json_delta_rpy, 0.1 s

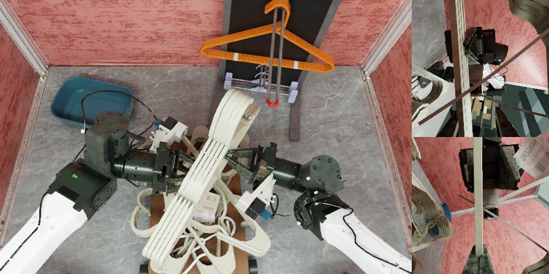R 272 -42 302, 26 96 12, 15 -16 97, 4. L 217 10 335, -11 -98 -16, 9 -17 98, 39. Camera 10 7 913, 45 -1 -89, -1 -100 1

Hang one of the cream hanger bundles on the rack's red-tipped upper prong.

{"right": {"position": {"x": -0.2, "y": 0.5, "z": -0.2}, "rotation": {"roll": 0.2, "pitch": 0.2, "yaw": 0.0}, "grip": 0.00}, "left": {"position": {"x": 1.2, "y": 9.8, "z": 1.4}}}
